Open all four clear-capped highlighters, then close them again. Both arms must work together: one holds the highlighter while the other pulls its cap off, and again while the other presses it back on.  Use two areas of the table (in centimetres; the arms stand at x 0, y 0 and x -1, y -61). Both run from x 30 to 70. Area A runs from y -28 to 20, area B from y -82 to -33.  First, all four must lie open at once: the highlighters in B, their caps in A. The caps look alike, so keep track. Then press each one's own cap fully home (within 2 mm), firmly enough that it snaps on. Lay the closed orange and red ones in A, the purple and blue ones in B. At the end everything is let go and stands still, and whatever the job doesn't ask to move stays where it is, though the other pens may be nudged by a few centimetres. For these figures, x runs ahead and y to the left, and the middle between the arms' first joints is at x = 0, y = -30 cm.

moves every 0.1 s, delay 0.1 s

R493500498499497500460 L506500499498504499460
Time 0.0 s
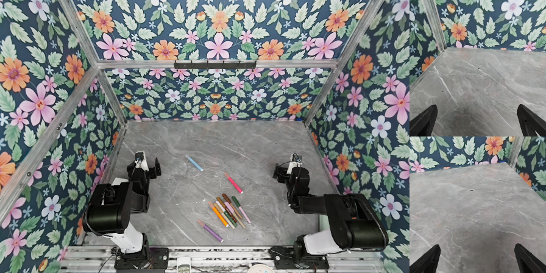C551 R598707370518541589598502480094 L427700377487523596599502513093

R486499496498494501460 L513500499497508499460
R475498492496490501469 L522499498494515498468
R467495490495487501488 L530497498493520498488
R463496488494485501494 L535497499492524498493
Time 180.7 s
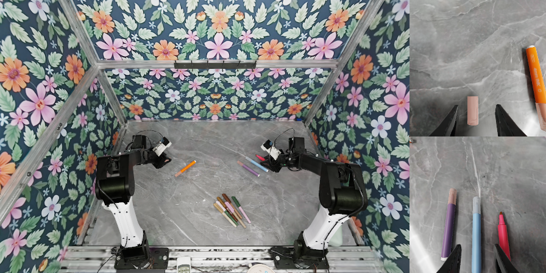C551 R574711383444569545565503576042 L450719392555570546567496426041

R530507513 L496512504501497503500
R521523508498497500500 L496512503501498503500
R510520504499496500500 L496509503501498503500
R503513506502496499500 L496508503501498503500
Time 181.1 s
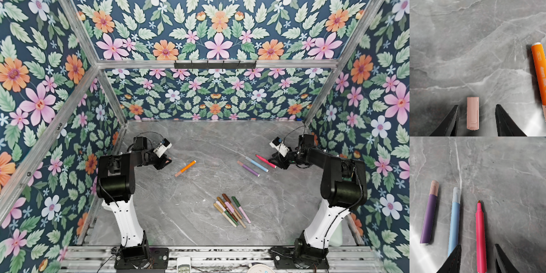C551 R583715386443570543566507575042 L450722392554570546568496427041

R501507508505497498500 L496507503501498503500
R501507509505498498500 L496507502500498503500
R502509508505498498500 L496507502500498503500
R501511505503498498500 L496506502500498503500
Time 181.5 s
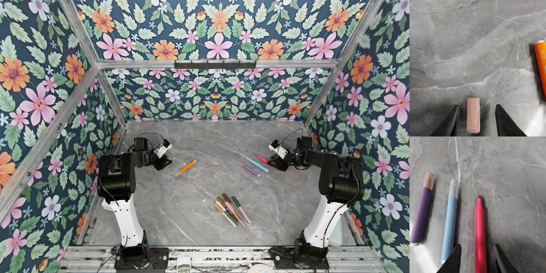C551 R584720387443570543565507576042 L450724392554570547568496427041

R500510504503498498500 L496505502500498503500
R500508504503499498500 L496506502500498503500
R500507504503499498500 L496506502500498503500
R500508503502499498500 L496506501500498503500
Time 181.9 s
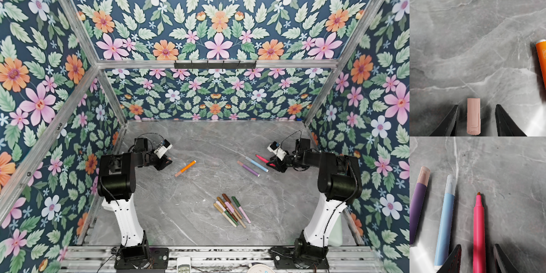C551 R583723387443570543564506577042 L450724392554570547568496427041

R501509504502499498500 L496506501500498503500
R501506503 L496504501500498503500
R502503503502499498500 L496504502500498503500
R502501502 L496504502500498503500
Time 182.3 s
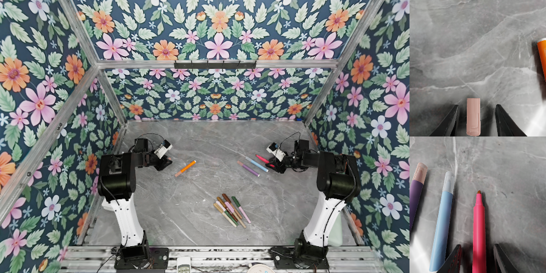C551 R583725387443570543564505577042 L450725392554570547568496427041

R502501502 L496504502500498503500
R502501502 L496503502500498503500
R502501502 L496503502501498503500
R502501502 L496503501500498503500
R502501502 L495503501500498503500
R502501502 L495502502500498503500
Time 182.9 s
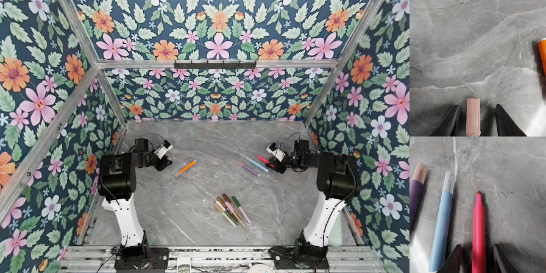C551 R583725387443570543563505577042 L450725392554570547568496427041

R502501502 L496502502500498503500
R502501501 L496502502500498503500
R502501501 L496502501500498503500
L496502502500499503500
